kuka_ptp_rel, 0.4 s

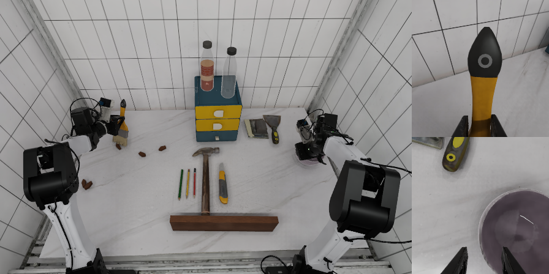R joints -16 101 72 -31 -5 -26, 422 -412 90, 49 -5 -87, 15 -98 14, 36. L joints 14 124 83 15 34 14, 591 345 125, 85 -38 -36, -40 -92 2, 20. Camera -93 -14 805, 64 -1 -77, -2 -100 0

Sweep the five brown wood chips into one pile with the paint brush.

R: GRIP(36.4)
L: PTP_REL {A1 -0.84, A2 6.30, A3 -0.64, A4 11.83, A5 -1.69, A6 -3.43}
L: GRIP(0.0)
